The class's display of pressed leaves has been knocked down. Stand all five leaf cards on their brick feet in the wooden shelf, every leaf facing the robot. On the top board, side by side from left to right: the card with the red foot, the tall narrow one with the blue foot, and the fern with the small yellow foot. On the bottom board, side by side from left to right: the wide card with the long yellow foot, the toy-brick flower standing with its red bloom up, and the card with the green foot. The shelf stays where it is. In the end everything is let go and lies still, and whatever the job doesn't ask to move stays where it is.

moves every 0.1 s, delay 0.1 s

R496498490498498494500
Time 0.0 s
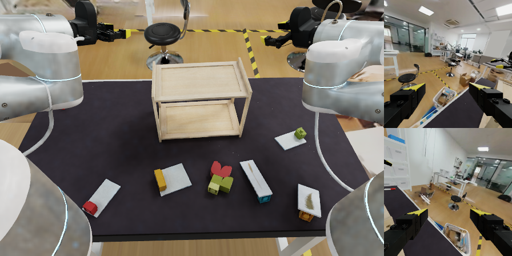C550 R562615457445535576575481563088e642568311 L435610452560534573580488441087e358565303

R493496481496496487500
R485493467494492479500
R479494456492488474500
R475495448490484472500
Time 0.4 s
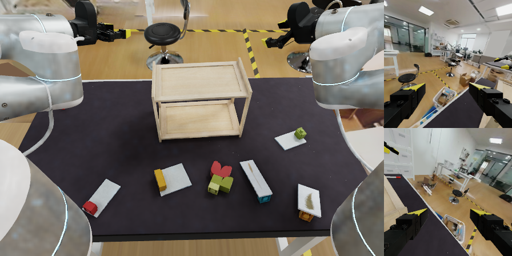C550 R559612446451555568562468571088e635540311 L435610452560534573580488441087e358565303

R475495445489482472500
R476495443489480472500
R476495442488478473500
R477498442487475476500
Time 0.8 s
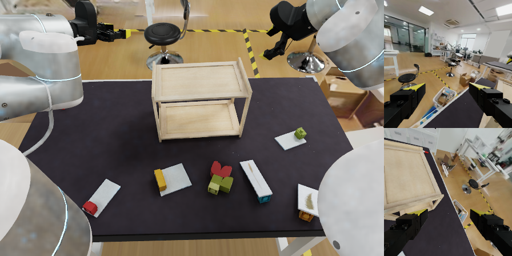C550 R549612422462583541524466591088e613500306 L435610452560534573580488441087e358565303

R478499444488474478500
R478503445488473482500
R476508443487472485500e481485487
R476516444487472489500e502500498
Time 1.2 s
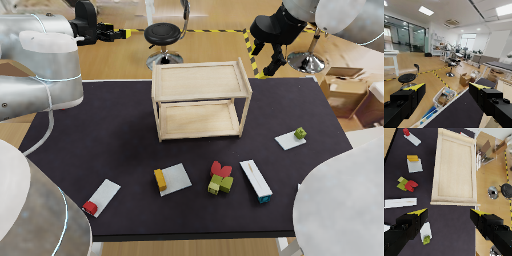C550 R540616396477597509477486596088e594484300 L435610452560534573580488441087e358565303

R475519448488471494500
R475529449488472499500
R474540447488473501500e524526530
R475549445489476504500e532536538
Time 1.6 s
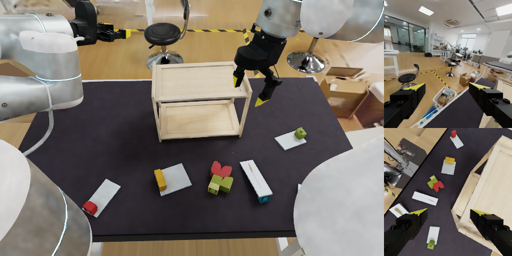C550 R532628374485597484439504579088e597488306 L435610452560534573580488441087e358565303

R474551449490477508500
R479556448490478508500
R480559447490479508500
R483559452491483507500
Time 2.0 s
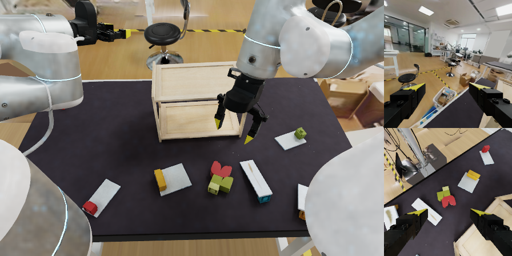C550 R522649355481593467415502553088e604503323 L435610452560534573580488441087e358565303

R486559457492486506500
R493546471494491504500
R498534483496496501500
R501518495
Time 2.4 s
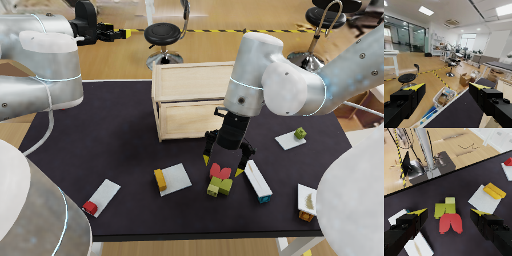C550 R517667343480588458409499541088e603516337 L435610452560534573580488441087e358565303

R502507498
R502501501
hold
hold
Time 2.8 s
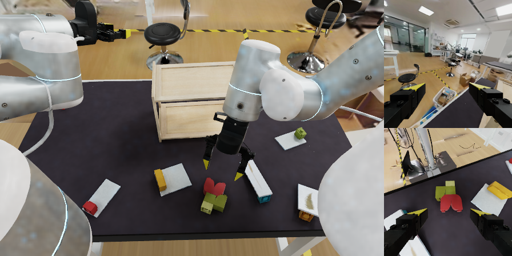C550 R518669342481588457409500541088e602518339 L435610452560534573580488441087e358565303

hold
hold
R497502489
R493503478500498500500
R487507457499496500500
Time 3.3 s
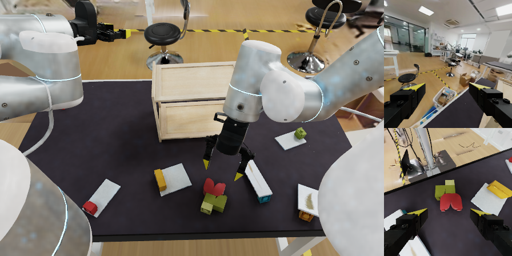C550 R517670340481589458408499540088e601519341 L435610452560534573580488441087e358565303

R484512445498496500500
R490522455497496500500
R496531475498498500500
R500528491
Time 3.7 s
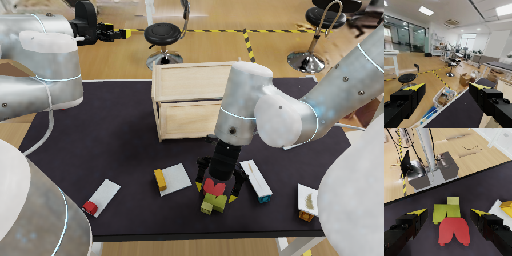C550 R511677326481588457407498537088e596524348 L435610452560534573580488441087e358565303

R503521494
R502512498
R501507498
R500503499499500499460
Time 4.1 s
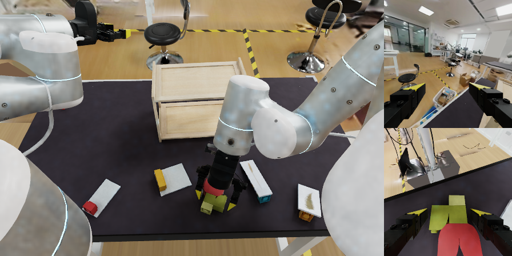C550 R512683324482588457407499537088e592529352 L435610452560534573580488441087e358565303

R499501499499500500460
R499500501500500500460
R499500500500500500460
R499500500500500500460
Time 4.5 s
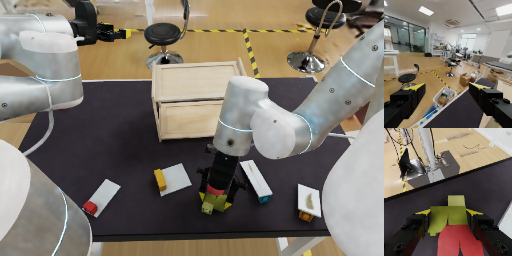C550 R512683324483588456407500537065e592530353 L435610452560534573580488441087e358565303

R499500500500500500460
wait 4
R500497500
R501493500
R500480499
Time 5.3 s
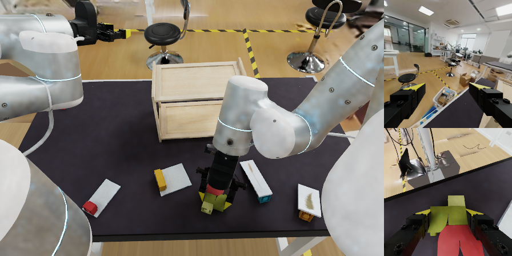C550 R512682324483588456407500537065e593527351 L435610452560534573580488441087e358565303

R500470499
R497455512508498500490
R497446523515495500490
R493450535524491499490
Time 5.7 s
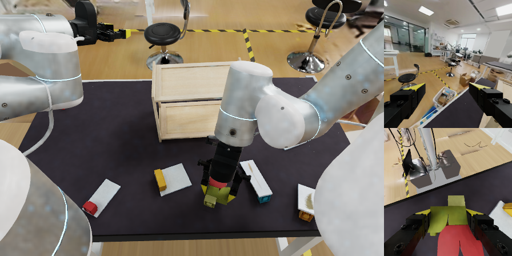C550 R513667328486592464406499533065e594514342 L435610452560534573580488441087e358565303

R493459543530490497490
R493472542532488497490
R494482541533489497490e467470487
R497495536532490496490e460480498
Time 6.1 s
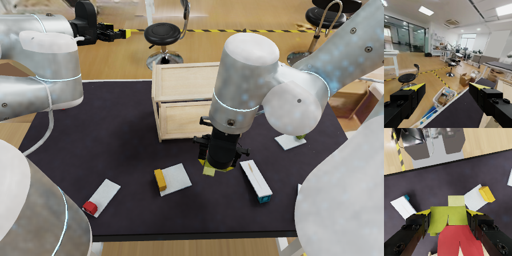C550 R513657344494600507402493519065e583497332 L435610452560534573580488441087e358565303

R493499541533489497490
R492505539534489496490
R485507535534489497490e508522523
R479511525532488498490e519543539
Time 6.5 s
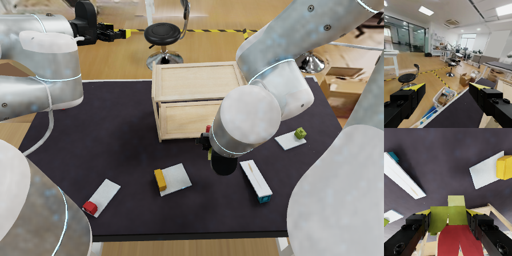C550 R516659365499583556400495505065e571497337 L435610452560534573580488441087e358565303

R480518514529490500490
R485524514525491498490
R487527518522493496490e470565551
R491523518514496497490e489553534
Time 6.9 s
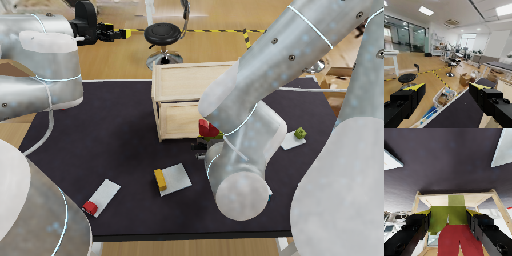C550 R510664379493550586400499493065e568514352 L435610452560534573580488441087e358565303

R497522512504499499490
R503511510
R503503506e504505501
R503501501e506502500
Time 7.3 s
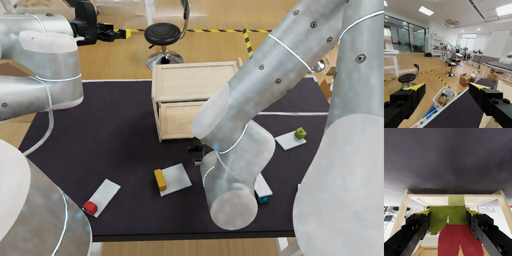C550 R509669382492547588400500491065e565525359 L435610452560534573580488441087e358565303

R503501500
hold
hold
hold
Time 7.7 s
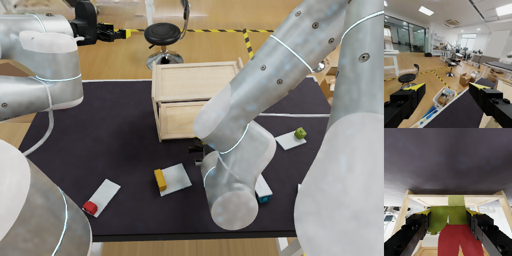C550 R510670382493547588400500492065e567526359 L435610452560534573580488441087e358565303

R499499506
R499499513
R498498528e517500497
R498498539e520501496
R502498548
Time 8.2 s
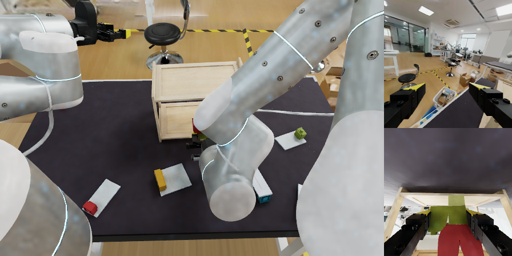C550 R507670389491548587400500490065e570525359 L435610452560534573580488441087e358565303

R502499552
R501498552
R502498551e508504500
R503502539e507508502
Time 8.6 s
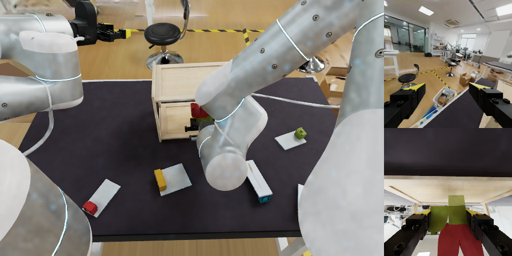C550 R506670408491548587400500490065e572526358 L435610452560534573580488441087e358565303

R503506528
R502511512
R501510504
R501508500
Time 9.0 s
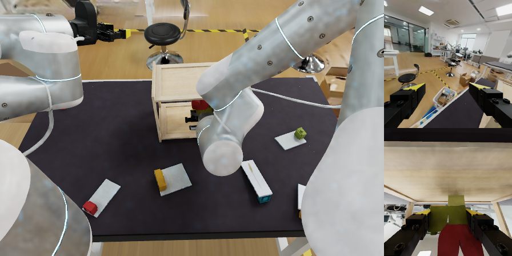C550 R506673415492547588400499492065e572528359 L435610452560534573580488441087e358565303

R501505499
R501503500500500499516
R502502500500500499516
R502502500500500500513
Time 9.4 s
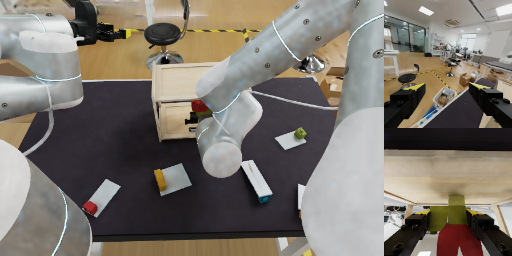C550 R506674414493547588400500492078e571529360 L435610452560534573580488441087e358565303

Re504503500
hold
hold
hold
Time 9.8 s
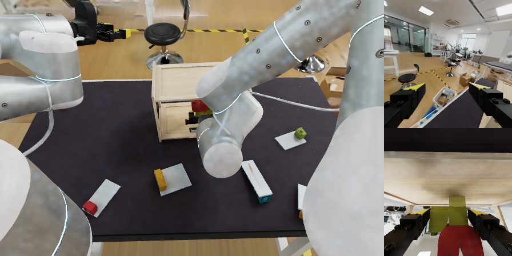C550 R507674414492547588400500492079e572530360 L435610452560534573580488441087e358565303

hold
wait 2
R500499496 L499504490496500503469
R500498492 L498509479492500505469
R500496477 L497516462486501510482
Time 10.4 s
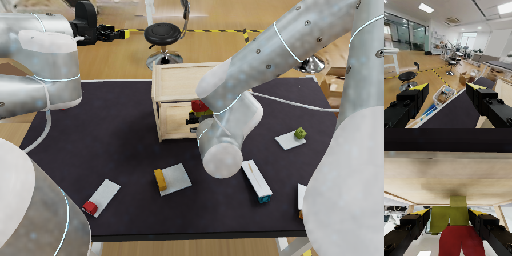C550 R507674413493547588400500492079e573530360 L434611448558540571580487441059e359555302

R501493467 L495523449481501512500
R501490444 L495525441479502515500
R501486429 L496527437478502516500
R509486425494499496500 L495527436478502516500
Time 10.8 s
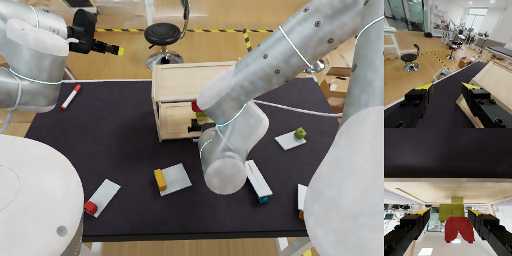C550 R510670397495545589400501494079e576527358 L432620427549568554582485445056e371522299

R519486430491501490500 L494528435477501516500
R535482462489505483508 L492528436477501516500
R544485482485507477508 L493527437478501516500
R552481505486509476505 L494528437478501516500
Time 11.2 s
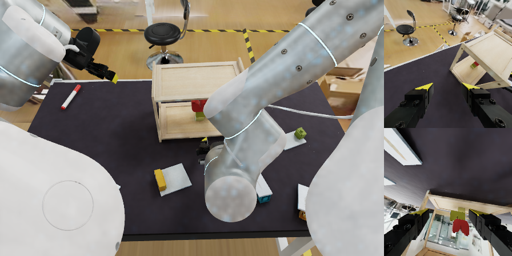C550 R524666376514561578404527496086e582520352 L429630402532590528585485450056e398493301

R553482509485509476500 L494528436477501516500
R555481509482509478500 L493528437477501516500
R554481507479508481500e526477467 L493528439478501516500e538492513
R556480506476508487500e537479459 L494528440478501515500e507502510
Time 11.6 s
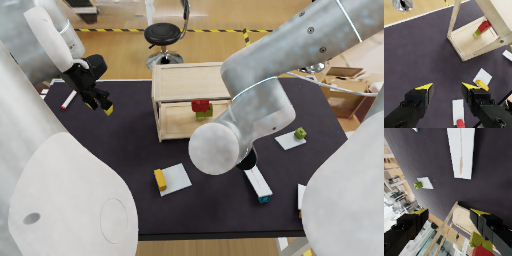C550 R545660375543571555419558489086e590509339 L428642375510599495588489454056e422481307

R554481499473509493500 L489525445479501514500
R554479499472509499500 L488524449480501514500
R551479498471508504500 L491526448480502515500e500513526
R550476501475506512500 L494529447480502514500e499519534
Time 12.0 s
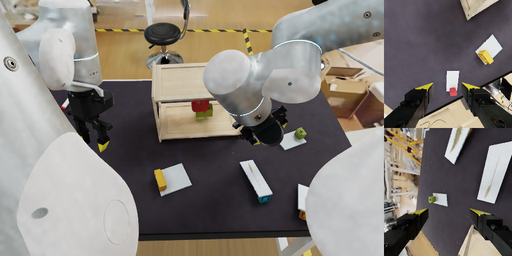C550 R563653371548586515420550466086e606504320 L423652349489593464590495457056e426485315

R548475502477504519500 L497530449480502513500
R546474504484503525500 L496532450481502512500
R543474508490503529500 L496533453482502511500e507536549
R545472509497502531500 L497527467488501507500e495532536
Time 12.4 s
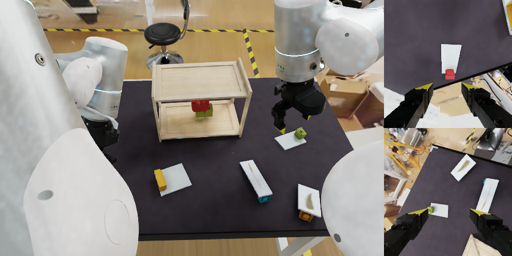C550 R577642371516598488412508453086e628511293 L421664328472576441591500458056e428494329

R548470513505501531500 L499522483494501503500
R551470512510502530500e530546417 L497511494
R551470513513502529500e520548427 L498505497e479508500
R551472513515502526500 Le470505493
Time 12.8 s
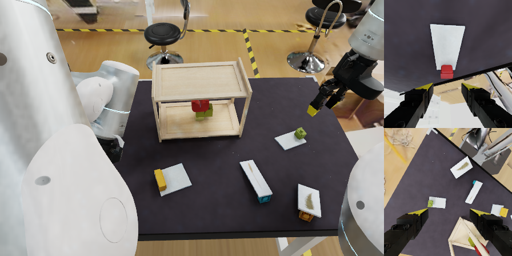C550 R594630377471596498419475447086e642529264 L421669323469571437590501456056e426501337

R549472513516502525500 L501501504
R540476511514503519500 L499499504
R533482510511504514500 L499499501e476504492
R516489505506501507500 Le474505492
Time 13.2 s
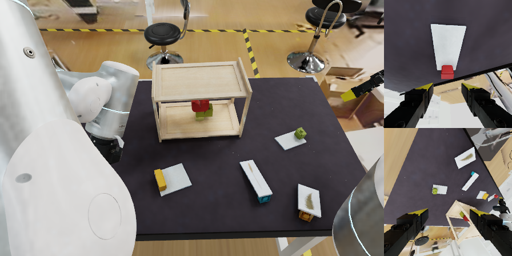C550 R609621381445582516428463441086e645545248 L421669323469571437590501456056e419502336

R508496503 L502501504
R501496502 L498500501
R500498501
hold
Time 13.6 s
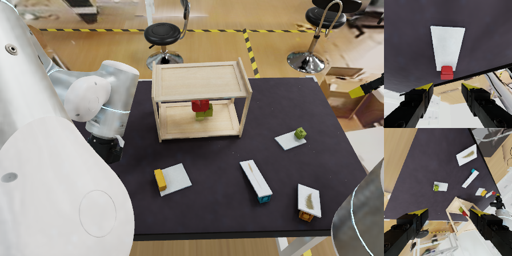C550 R611621381444581518428463441086e646548246 L421670324470572437590500457056e415503334

hold
hold
hold
hold
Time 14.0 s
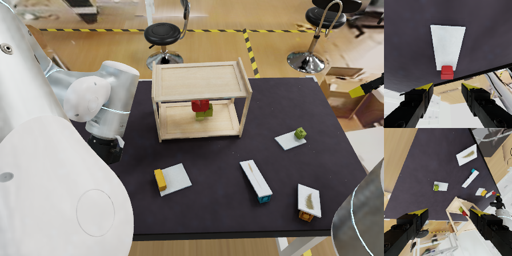C550 R611620381444581518428463441086e646548246 L421670324470572437590500457056e414504334

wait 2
L500506498
L499512497
L499520494499501500500e485522511
L498525493e484527514
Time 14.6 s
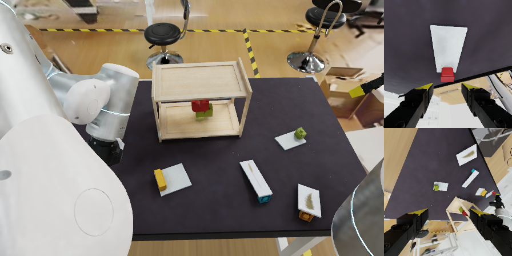C550 R611620382444581518428463441086e646548246 L420674323469572438590501457056e413507337

L499523495
L497518496
L498511497
L499506498
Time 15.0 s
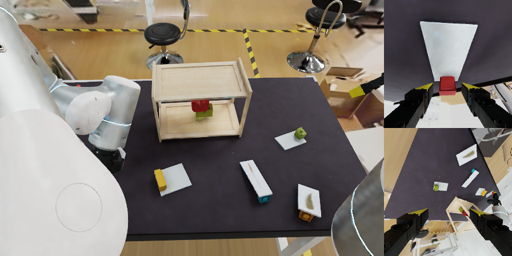C550 R611620382444581518428463441086e646548246 L420681322470572437590500456056e410513340

L500503499500501500460
L501502499500501500460e496503500
L501501499500500500460e495502499
L501501500500500500470
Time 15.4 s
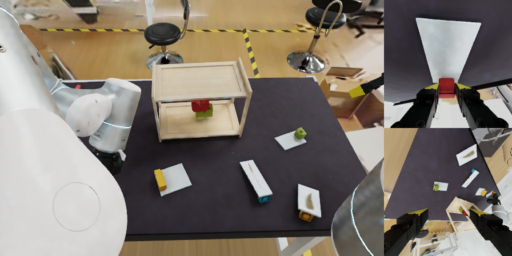C550 R611620382444581518428463441086e646548246 L420681322469572438590500456031e410514341

L501500500500500500470
L501500500500500500470
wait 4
L500496500
L499492500
L499481500
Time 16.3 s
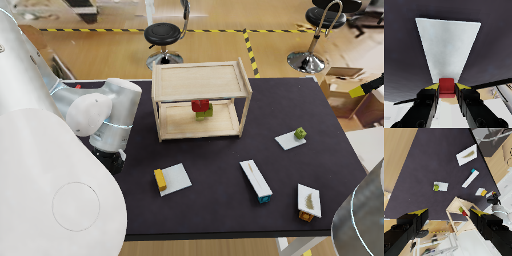C550 R611620382444581518428463441086e646548246 L420680322469572437590500456031e409512339

L500472501
L505456508499503496490
L510443513497506492490e480464447
L520439528496511484490e474471445
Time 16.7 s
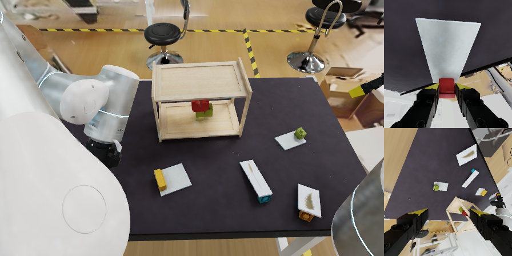C550 R611620382444581518428463441086e646548246 L420663322469569435587494452031e406504328

L528440539495516477490
L531446547495519475490
L532451551494521473490
L534457553493522472490e482513499
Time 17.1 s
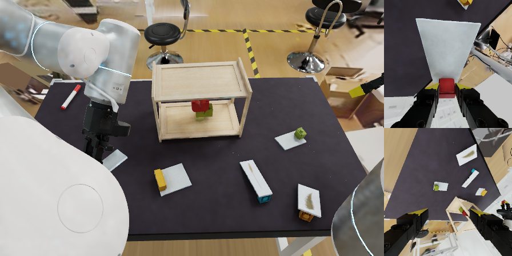C550 R611620382444581518428463441086e646548246 L431641335476570432560456433031e398499316

L534460555494523471490e485518509
L536463556494523469490
L536465555494523468490
L536468555495523468490
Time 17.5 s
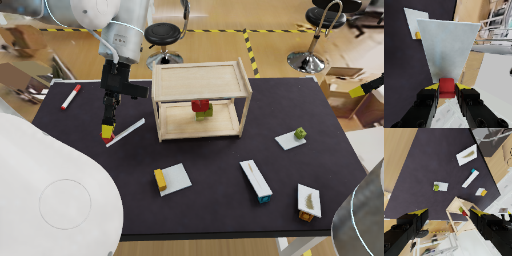C550 R611620382444581518428463441086e646548246 L445625353484570430506430429031e394506321

L536469555495523468490
L538470555495524467490
L538472555496523466490
L539476555497523466490
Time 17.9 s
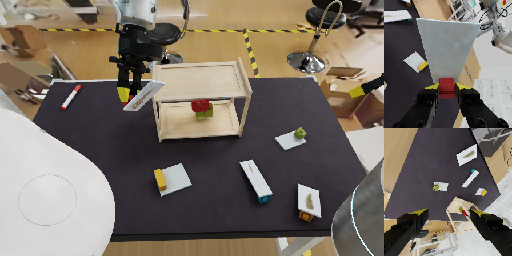C550 R611620382444581518428463441086e646548246 L458613373492569428446436445031e396518334

L539478556497523465490e526530539
L540488556498523464490e533532541
L539497556499523465490
L534517548499519470490
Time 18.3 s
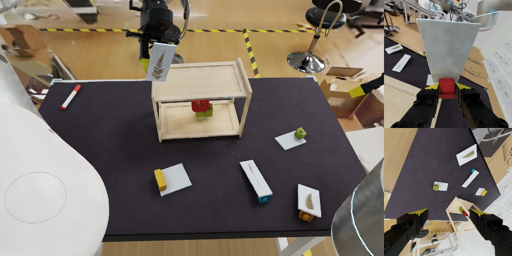C550 R611620382444581518428463441086e646548246 L473608393500567426406476478031e406530349

L531533542499515474490
L516536524499508487490
L506532511500501497490
L500516504
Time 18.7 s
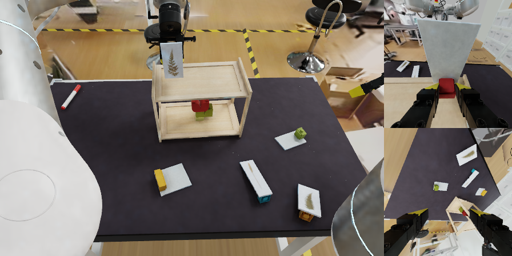C550 R611620382444581518428463441086e646548246 L482620404506566425400500492031e416541358

L497505501
hold
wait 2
L500504500
L501508499
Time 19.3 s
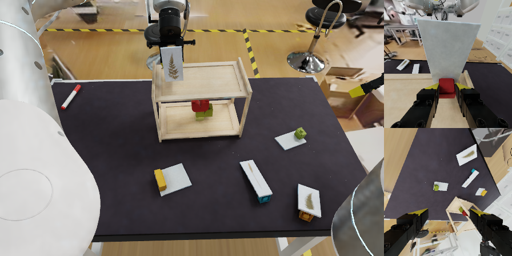C550 R611620382444581518428463441086e646548246 L481621404506566425400500492031e417542358

L501514499
L501517498
L500516498
L499513498
